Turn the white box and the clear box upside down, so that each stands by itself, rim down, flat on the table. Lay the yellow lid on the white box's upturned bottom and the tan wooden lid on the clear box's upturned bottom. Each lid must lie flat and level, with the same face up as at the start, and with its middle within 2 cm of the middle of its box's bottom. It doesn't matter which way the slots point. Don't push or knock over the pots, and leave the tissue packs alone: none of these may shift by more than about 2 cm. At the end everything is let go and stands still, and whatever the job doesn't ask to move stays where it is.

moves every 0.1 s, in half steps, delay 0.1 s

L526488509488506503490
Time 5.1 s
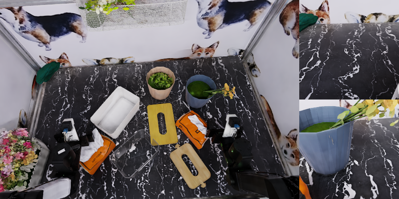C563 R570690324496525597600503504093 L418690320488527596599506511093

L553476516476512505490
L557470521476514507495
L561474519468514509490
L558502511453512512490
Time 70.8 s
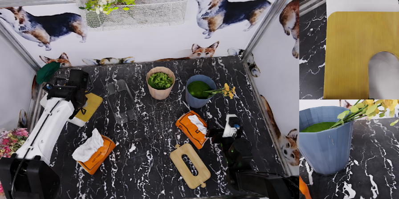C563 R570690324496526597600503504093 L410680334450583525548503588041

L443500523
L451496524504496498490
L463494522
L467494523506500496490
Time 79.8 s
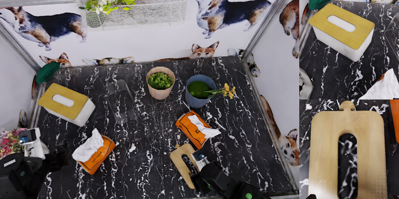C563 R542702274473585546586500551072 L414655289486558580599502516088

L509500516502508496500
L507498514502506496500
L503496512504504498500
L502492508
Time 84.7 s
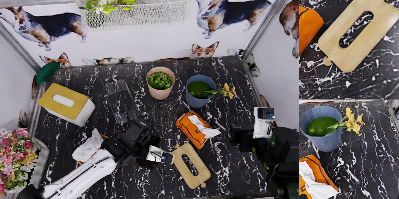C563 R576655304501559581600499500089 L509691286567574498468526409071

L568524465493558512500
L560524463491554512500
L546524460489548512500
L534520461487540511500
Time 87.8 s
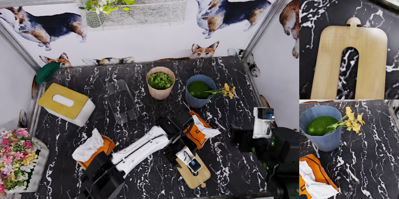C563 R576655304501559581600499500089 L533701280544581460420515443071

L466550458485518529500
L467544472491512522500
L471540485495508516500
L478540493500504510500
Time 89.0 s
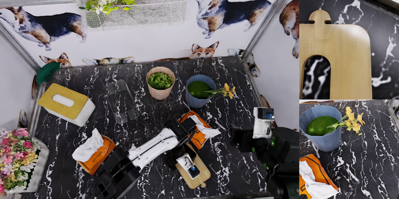C563 R576655304501559581600499500089 L531713274530581449413500450071

L488518499504502506460
L488518499502502506460
L490518504504502506460
L490518504504502506462
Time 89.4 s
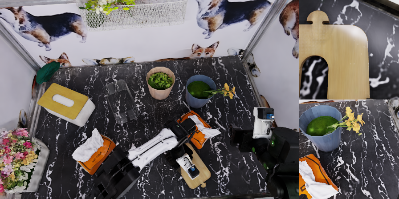C563 R576655304501559581600499500089 L530713274530581449413500450038

L492518502504502506463
L492516502504502506463
L492484502504502506490
L492452502504502506490
L492416502
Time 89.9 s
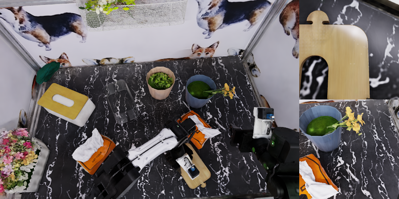C563 R576655304501559581600499500089 L530713274529581449413500450038

L492382502
L494396496
L491426488494500500490
L485458483492500502490
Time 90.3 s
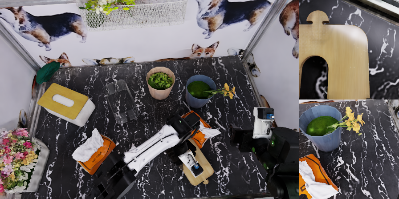C563 R576655304501559581600499500089 L531702276527584452413500451038

L491462488494498500490
L492462490
L494462492
L496462492
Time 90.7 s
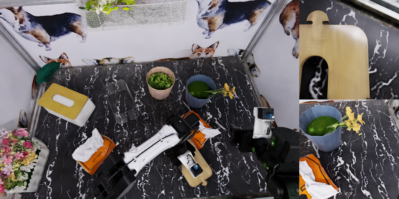C563 R576655304501559581600499500089 L529702275525583451413498451038

L502464494
L504470496
L506482496
L506494498
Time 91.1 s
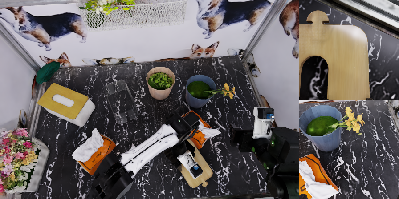C563 R576655304501559581600499500089 L529698274526583451413498451038

L506500500
L504500502
L504500502
L504502502
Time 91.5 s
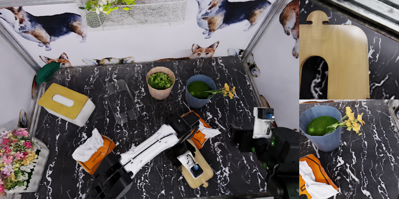C563 R576655304501559581600499500089 L529698274527582450413499451038

L504502502
L502502504
L502502502
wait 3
L485496519500486500490
L470488535500470500490
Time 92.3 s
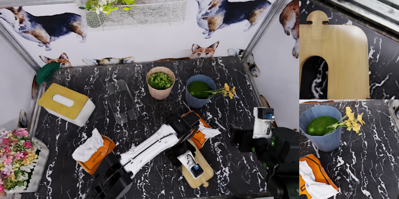C563 R576655304501559581600499500089 L529697274527582450413499450038

L456480548500456500490
L453468562502448498490
L459464566504446494490
L461470562504446496490
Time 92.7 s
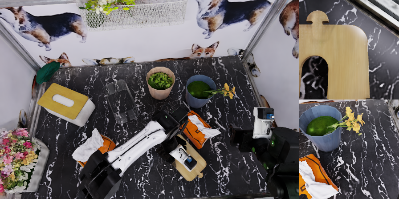C563 R576655304501559581600499500089 L522695280535582456425497434038

L461476558502446498490
L461478560502446498490
L457478562504444498490
L455478564504444498490
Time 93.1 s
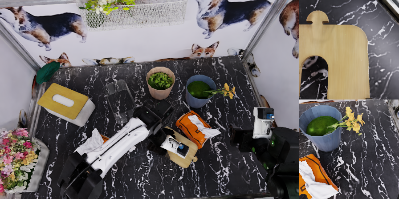C563 R576655304501559581600499500089 L515690287546582467445497416038

L457480564504444500490
L459482566506444500490
L461486562506444502490
L463490560506444504490
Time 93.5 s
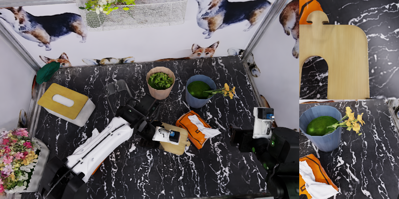C563 R576655304501559581600499500089 L508686295554581480470496405038

L467488563506442504490
L469490563508442504490
L467490565508440504490
L467490565508440504490
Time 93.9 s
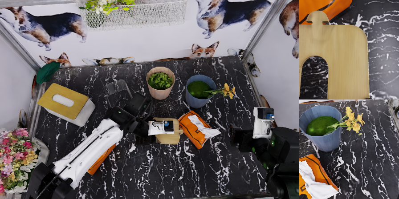C563 R576655304501559581600499500089 L503683300557582493496495400038

L467488567508440502490
L465488566508438502490
L465486568510438502490
L463486568510438504490
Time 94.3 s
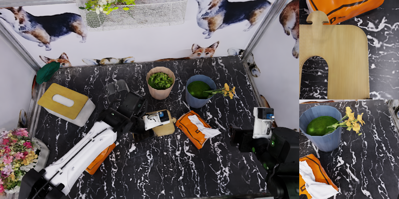C563 R576655304501559581600499500089 L500682306555583508522494403038

L463484570510438504490
L461484570510436504490
L459484570510436502490
L457478570512436503490
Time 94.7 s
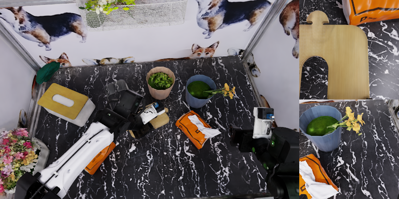C563 R576655304501559581600499500089 L495680313549585522550494414038

L457474572514436503490
L457472574514436503490
L454472580516436503490
L452470588516434503490
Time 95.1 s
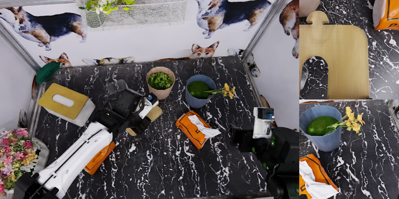C563 R576655304501559581600499500089 L491679319539586534571495430038

L448482594516434503490
L444496598514434505490
L440516597508434506490
L438522597508434508490
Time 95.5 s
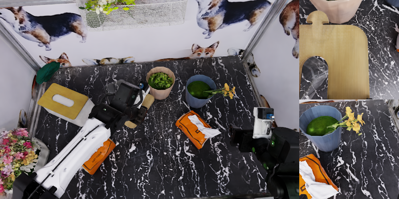C563 R576655304501559581600499500089 L486675329529584546588495452038

L436520595508434508490
L434516589508436508490
L445512568508452508490
L447514562506454508490
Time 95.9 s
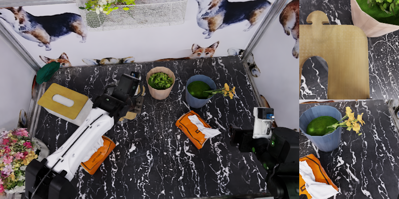C563 R576655304501559581600499500089 L481677339518584551596496474038

L449516556506456510490
L451514560506456510490
L454518546506466510490
L454518540506468510490
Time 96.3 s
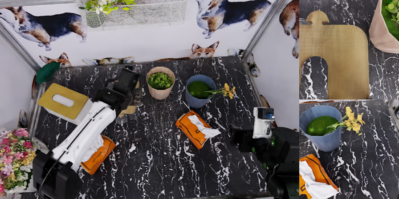C563 R576655304501559581600499500089 L477677346509584553599495490038

L456516538506472510490
L460514540506472510490
L462514540505474512490
L462516536505476512490
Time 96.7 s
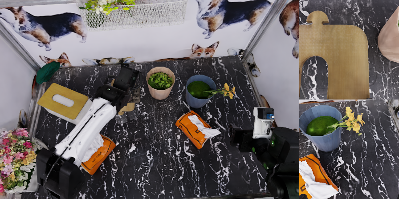C563 R576655304501559581600499500089 L475678349504584554600495500038

L462516536503476512490
L460518534503476512490
L463516532505478512490
L465518524505482512490
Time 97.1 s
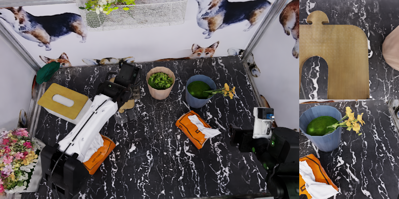C563 R576655304501559581600499500089 L473678351500584553600495507038

L469516521505486512490
L471514521505488512490
L473514521505490512490
L473514521505490512490
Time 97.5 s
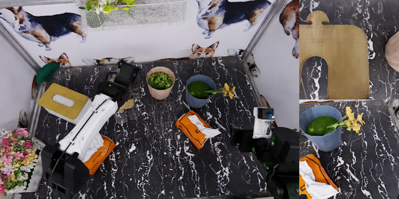C563 R576655304501559581600499500089 L472678352498585553599496510038

L477512519506492510490
L483506517506494508490
L491498512506496504490
L498494508
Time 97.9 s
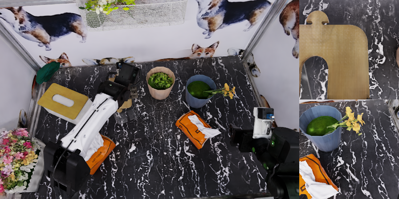C563 R576655304501559581600499500089 L469680353493584554599500513038

L502496504
L502498502
hold
hold
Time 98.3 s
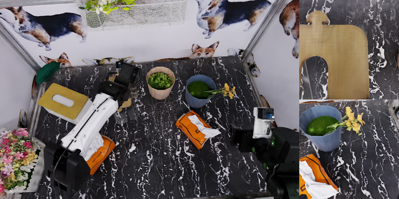C563 R576655304501559581600499500089 L469680354492583555599501514038

hold
L498504490
L493508480
L491514476
L489508471
L495488484504502496490
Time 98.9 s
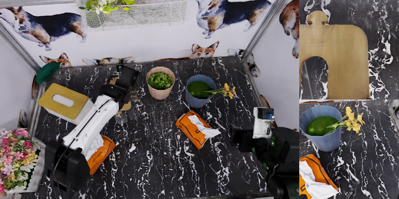C563 R576655304501559581600499500089 L468686352490584553599503514038

L497484488506502496490
L498486492504502496490
L498492492
L498496490
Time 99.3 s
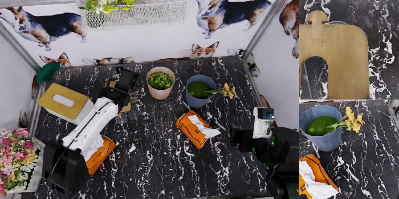C563 R576655304501559581600499500089 L468686352491584554599502514038

L497498488
L497498486
L495496482
L495496482496502498521
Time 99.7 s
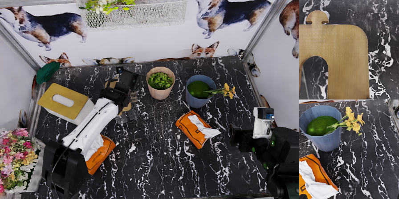C563 R576655304501559581600499500089 L468687353491582556599501514038

L495496480496502500521
L495496480496502500519
L497492482
L497492484
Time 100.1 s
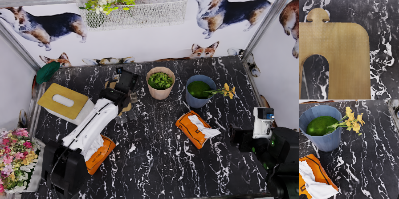C563 R576655304501559581600499500089 L467687352491583556599501514057

L499494488
L500496492
L500498496
hold
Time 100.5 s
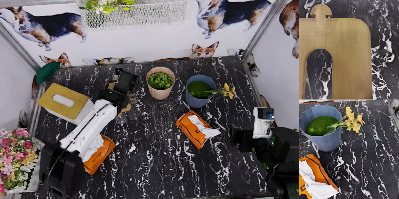C563 R576655304501559581600499500089 L467686351492583555599501513057

hold
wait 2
L500476500
L500456500
L502418502
